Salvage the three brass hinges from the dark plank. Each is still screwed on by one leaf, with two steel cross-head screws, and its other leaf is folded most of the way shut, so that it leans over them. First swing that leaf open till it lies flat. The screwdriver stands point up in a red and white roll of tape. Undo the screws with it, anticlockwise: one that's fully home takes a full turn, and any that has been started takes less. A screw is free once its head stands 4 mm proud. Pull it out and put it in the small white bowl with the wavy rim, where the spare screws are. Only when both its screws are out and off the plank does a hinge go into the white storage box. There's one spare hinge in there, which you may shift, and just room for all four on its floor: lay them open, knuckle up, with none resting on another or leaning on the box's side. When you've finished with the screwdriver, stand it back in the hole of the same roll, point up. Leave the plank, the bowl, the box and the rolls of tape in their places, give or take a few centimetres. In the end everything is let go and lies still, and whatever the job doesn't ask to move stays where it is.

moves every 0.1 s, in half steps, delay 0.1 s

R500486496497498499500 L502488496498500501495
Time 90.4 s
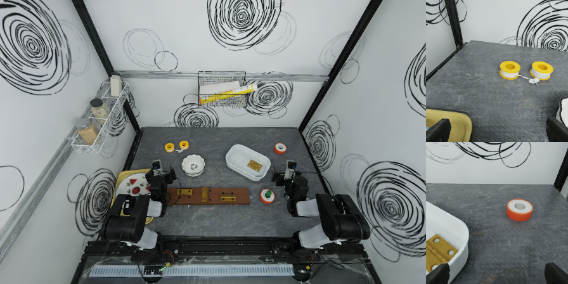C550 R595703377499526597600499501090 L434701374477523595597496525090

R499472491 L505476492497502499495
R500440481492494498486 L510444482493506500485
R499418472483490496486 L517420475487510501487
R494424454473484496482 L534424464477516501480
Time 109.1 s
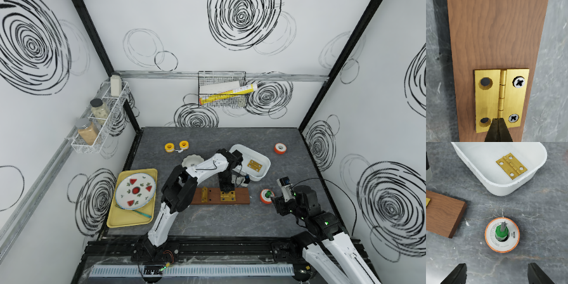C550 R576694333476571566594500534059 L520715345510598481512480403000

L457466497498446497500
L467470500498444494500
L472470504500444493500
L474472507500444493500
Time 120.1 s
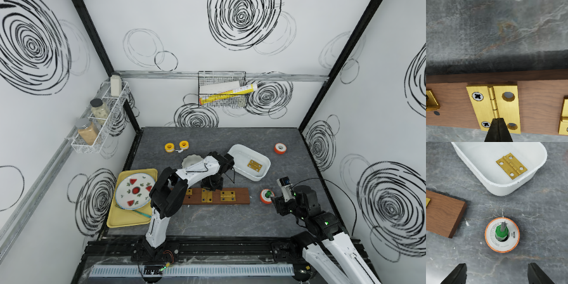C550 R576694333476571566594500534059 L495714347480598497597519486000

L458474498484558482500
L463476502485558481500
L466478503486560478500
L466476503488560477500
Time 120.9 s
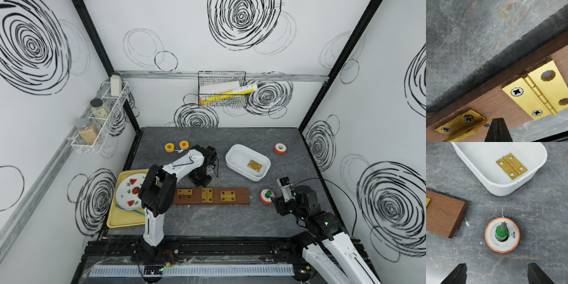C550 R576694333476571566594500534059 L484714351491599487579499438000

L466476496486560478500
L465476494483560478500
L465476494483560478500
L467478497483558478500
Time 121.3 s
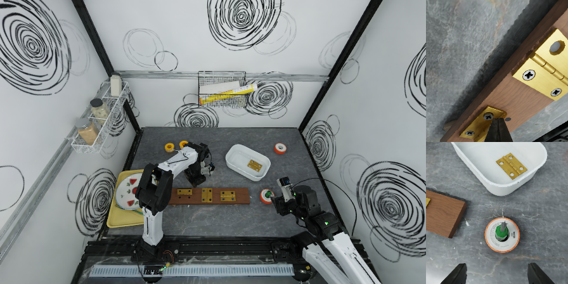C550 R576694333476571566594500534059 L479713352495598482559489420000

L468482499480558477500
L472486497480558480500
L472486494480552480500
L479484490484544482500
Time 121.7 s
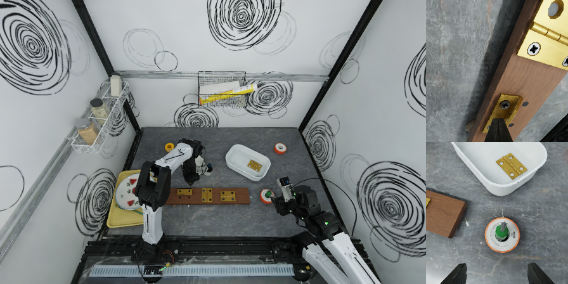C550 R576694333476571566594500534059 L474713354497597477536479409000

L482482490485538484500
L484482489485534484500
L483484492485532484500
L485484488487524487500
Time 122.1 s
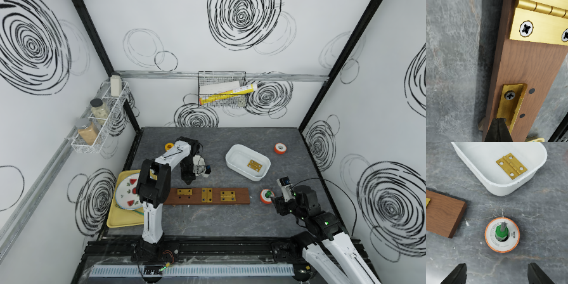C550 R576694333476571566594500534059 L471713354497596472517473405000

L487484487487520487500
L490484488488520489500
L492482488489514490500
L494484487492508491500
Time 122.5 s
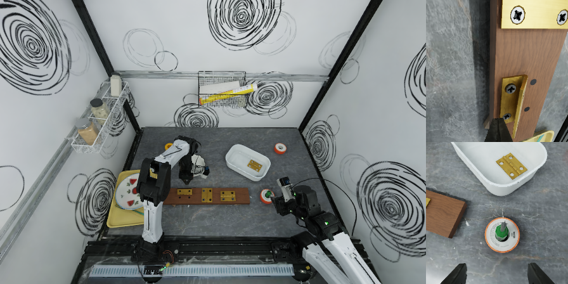C550 R576694333476571566594500534059 L469713355497595470506470405000

L496482486493504493500
L496482486493502493500
L496482486491500494500
L496482486491500494500
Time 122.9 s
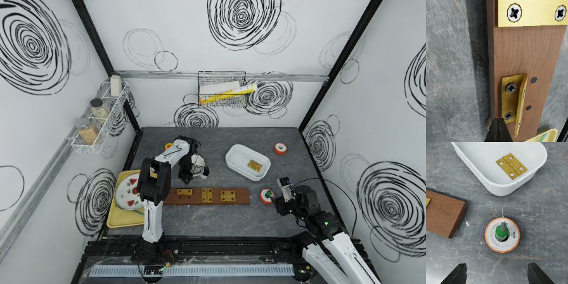C550 R576694333476571566594500534059 L469713355497595469503469405000

L497482488492498495500
L497482488494498494500
L498484489494498494500
L497484488494498494500
L497484488494498494500
L497484488494498494500
L497484488494498494500
L497484488494498494500
L498484489494498494500
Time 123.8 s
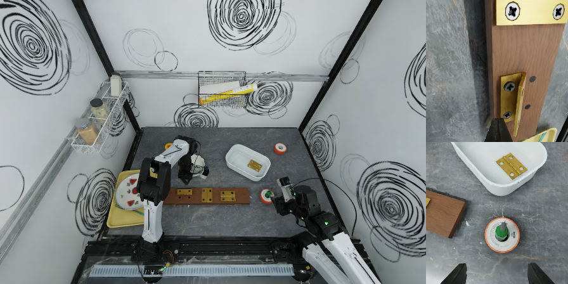C550 R576694333476571566594500534059 L469713354497595468503468405000

L501486490495500496500
L504488495
L503490498
L504490500
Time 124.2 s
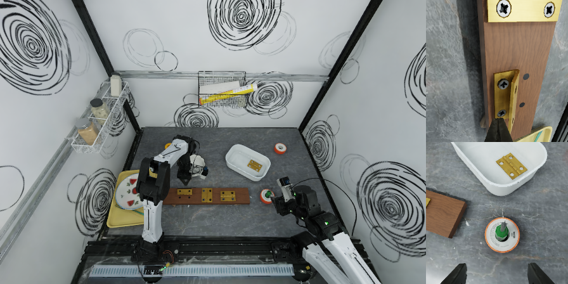C550 R576694333476571566594500534059 L468712353498594466503466406000

L503492501
L503492501
L503494501
L503494501
L503494501
L503494501
L502510499
L502526496501502497500
L501540494
L501550494
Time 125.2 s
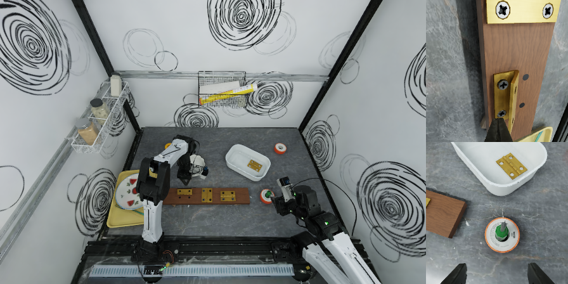C550 R576694333476571566594500534059 L469713353499594465502465406000

L501540494
L501528494
L502516489516500499500
L502506484528500499500
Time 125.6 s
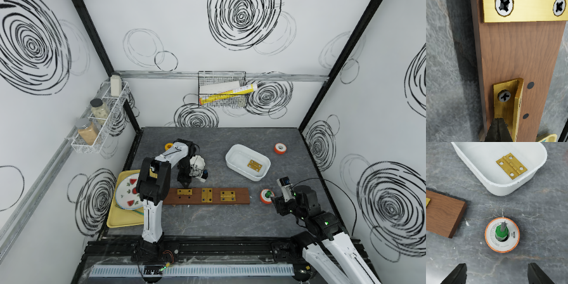C550 R576694333476571566594500534059 L468718351499593465502465407000

L503494486542500499500
L506482498555500500500
L507484500554500503500
L504492500553500504500
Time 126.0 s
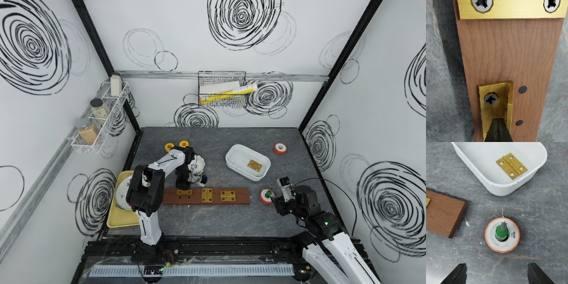C550 R576694333476571566594500534059 L468717347500598480501480402000

L501498502550498504500
L499500503550496504500
L500500507550496504500
L500500507550496504500
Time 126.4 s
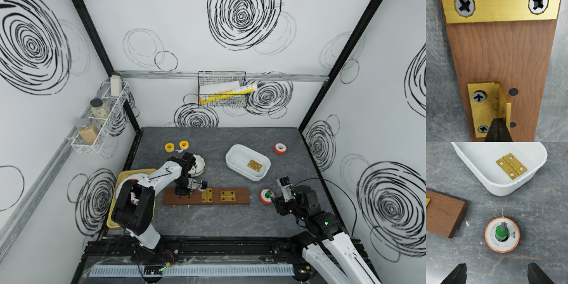C550 R576694333476571566594500534059 L468716344500600502500502400000

L500502504537496502500
L500504504525496503500
L501508502516496502500
L500510496511496502500
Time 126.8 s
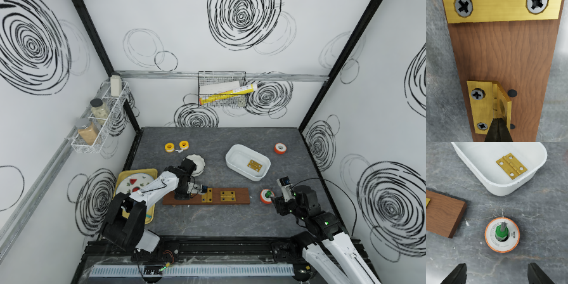C550 R576694333476571566594500534059 L468716343499599517500517401000

L501512490510496501500
L499512487507496500500
L500510488506496501500
L500514488
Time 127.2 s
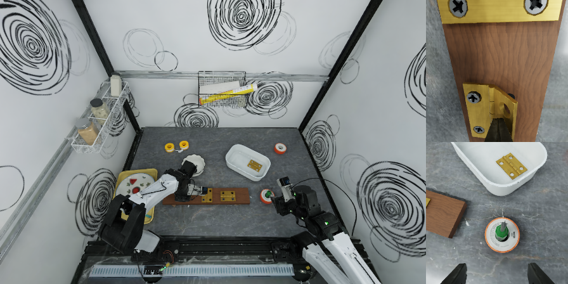C550 R576694333476571566594500534059 L468718342499598519501519402000

L500516488
L498520489
L498522494
L500516500507498500500
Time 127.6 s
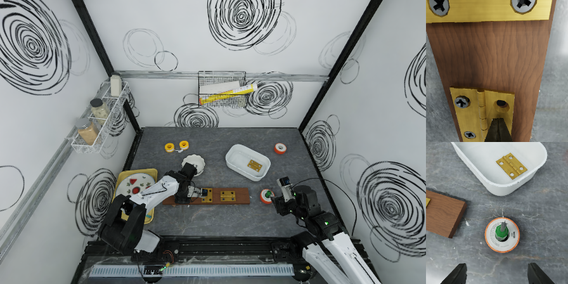C550 R576694333476571566594500534059 L468720341498598518501518402000

L501512502507498500500
L500512500506498501500
L500512500
L500512500
L499512498
L500512500
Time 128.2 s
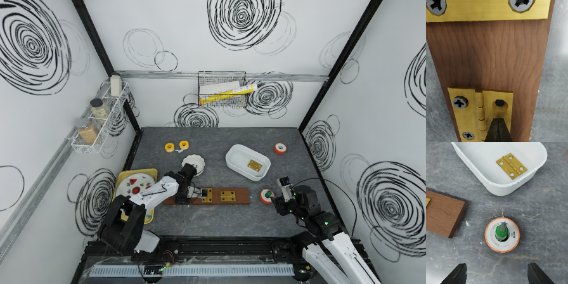C550 R576694333476571566594500534059 L468720340498598519501519402000

L500512500
L500512500
L500512500
R499510503500508500500 L500500500
R497518507500514500500 L500486500
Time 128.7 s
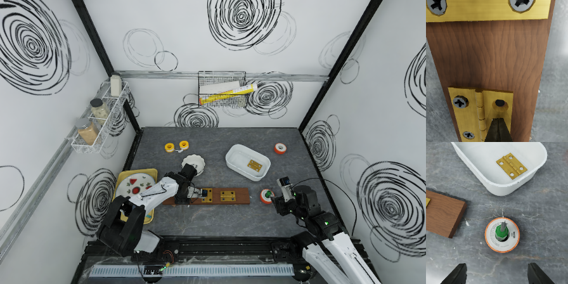C550 R576694333476571566594500534059 L468720340498598519501519402000

R498540516500528500500 L499456503502498499514
R502556525500544500500 L503426508503500493507
R508546523500542500500 L503430512505500492500
R511540531506546501500 L509424518504502481512
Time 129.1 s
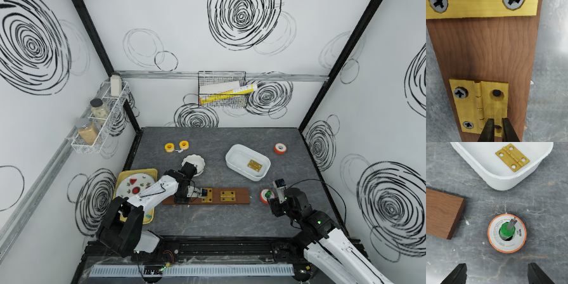C550 R573701333482574565596499528059 L468715340498598518501518402007

R510534538510550505500 L505428518497502473516
R509542544509542503500 L508422523492504462530
R509542547509534503500 L515416526491506453521
R509530554512524504500 L522420524491510449523
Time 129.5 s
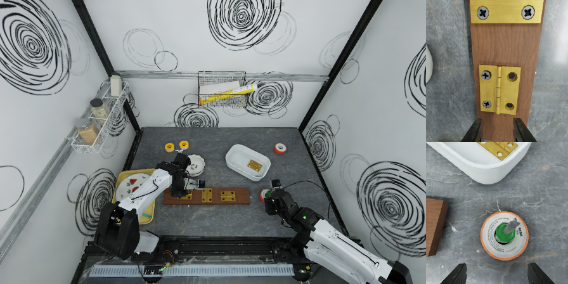C550 R573709336494575565599498512059 L468704344510598516505516401035

R505522556513516506500 L525428517488512448512
R505514549513512506500 L527432516485514448508
R502510537510506505500 L526436514487514451500
R497502525509502503500 L525446510492512458500
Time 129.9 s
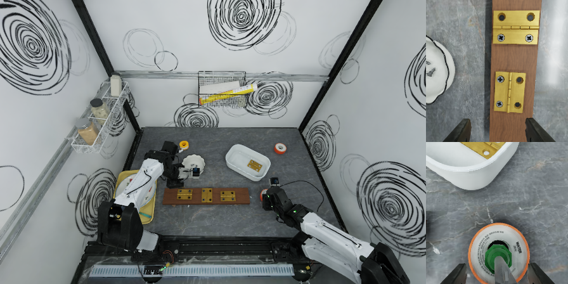C550 R574715342499575567600498503059 L469694348533594510507509401053

R497500518507500503500 L525452505493510464500
R501502509 L521456503494510468500
R502504503 L517460508496508472500
R504506500 L514464510498506475500
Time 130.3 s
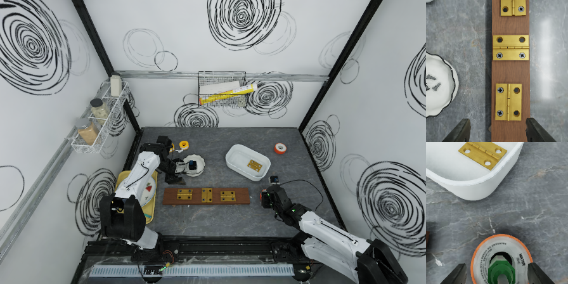C550 R573714345498572569600500503059 L471688350547588504504503400053

R504508500 L512468507498504478500
R504508500 L512472507501504483500
R506508498 L510474508501502483500
R506508498 L511474510501502483500
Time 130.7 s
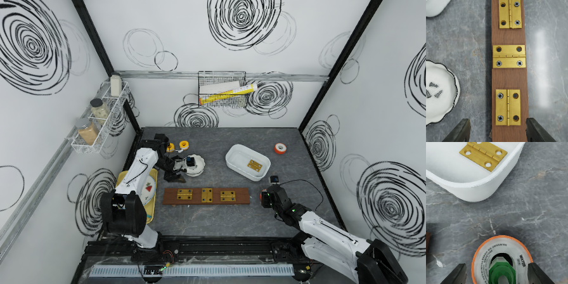C550 R573714345498572570600501503059 L472685350554584502503500400053

R506508498 L508474512499502484500
R506508498 L508478512501502487500
R506508498 L507482507501502490500
R506508498 L505486504502502492500
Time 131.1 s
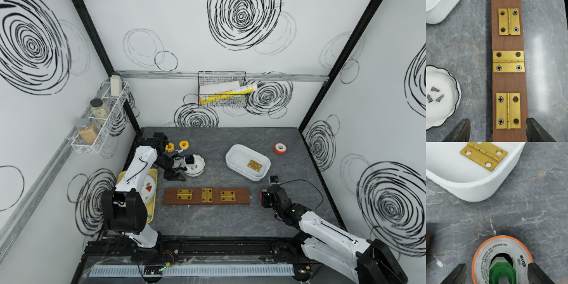C550 R573714345498572570600500503059 L472683351558582500503499400053

R505508497 L506486506503500493500
R503506498 L504488507503500493500
L505488508503500493500
L505488508503500493500
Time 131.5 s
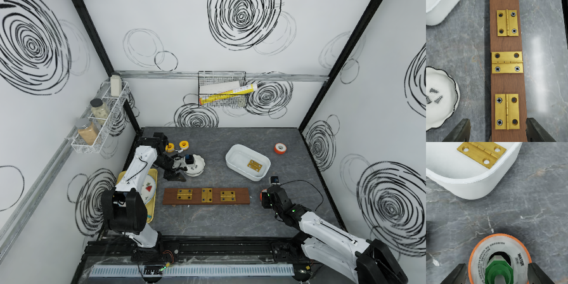C550 R574715345498572569600500503059 L472683351558581500502498400053

L504488509503500493500
L504488509503500493500
L504490509503500493500
L503490508504500495500
L503488508504500495500
L503488508504500495500
L503488508504500495500
L504488509504500495500
L504488509504500495500
L503492508504500495500
L503494505
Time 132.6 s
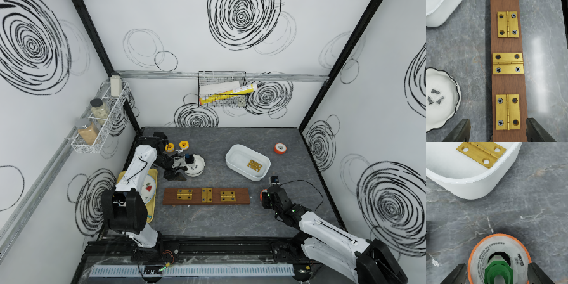C550 R574715345498572569600500503059 L473682351559581500502499400053

L503494505
L503494505
L503494505
L503494505
L502496506
L500496504
L500498504
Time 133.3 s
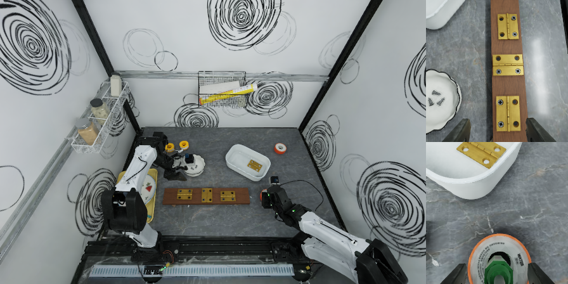C550 R574715345498572569600500503059 L473682351560580500502499400053

L500498504
L500498504
R500500500500500500468 L500498504
R500500500500500500468 L500498504
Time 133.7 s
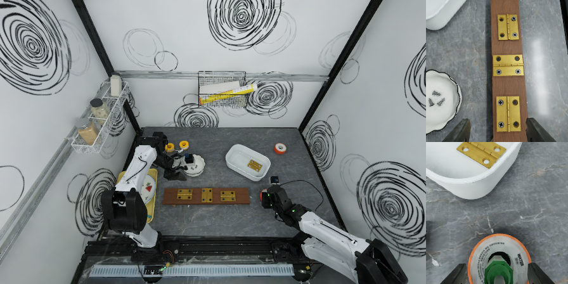C550 R574715345498572569600500503051 L473681351560580500502499400053

R500500500500500500460 L500498504
R500500500500500500473 L500498504
R500500500500500500480
R500500500500500500480
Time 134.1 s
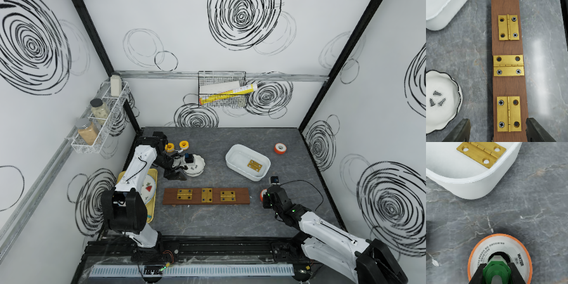C550 R574715345498572569600500503021 L473681351560580501502499400053

R500500500500500500480
R500484500
R500468500
R500440500
R498412504
R498410504
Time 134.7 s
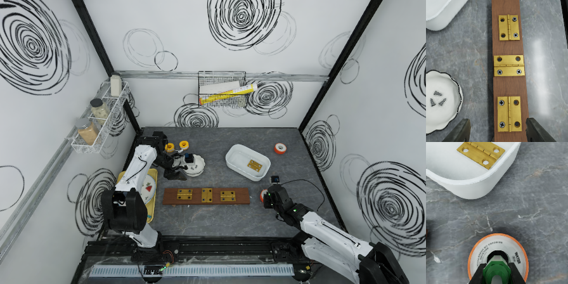C550 R574712345498572569600500503021 L473681352560580501502500400053

R502426499
R506464491495500496490
R506482491495500496490
R503488493
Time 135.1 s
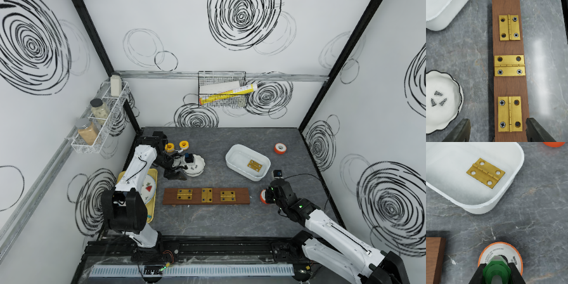C550 R573702346498572570600500503021 L473681352560580501502500400053

R502484499
R498480501
R498480504
R498478504
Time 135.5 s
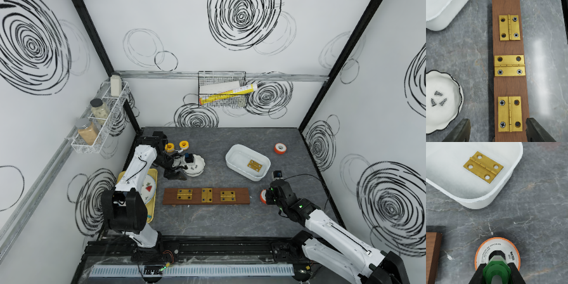C550 R574703345499573568600499503021 L473681352560580501502500400053

R498478504
R498478504
R498478504
R496478505
R496478505
R498478504
R496478505
R496478505
R496478505
R498478504
R496478505
R498480504
R498482504
R498482504
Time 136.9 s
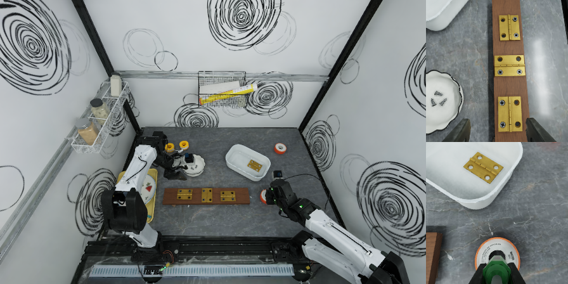C550 R574703345499573568600499503021 L473681352560580501502500400053

R498482504
R498482504
R498484504
R498492501
hold
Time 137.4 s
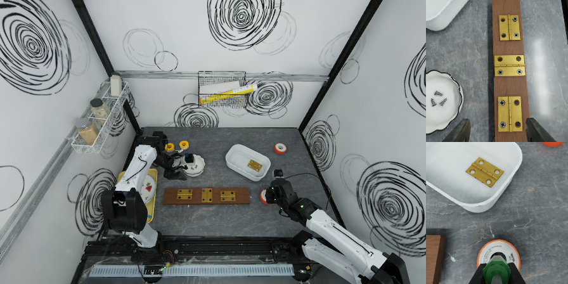C550 R574700345498572569600500503021 L473681352560580501502500400053

hold
hold
R495488503
R491476508499500503490
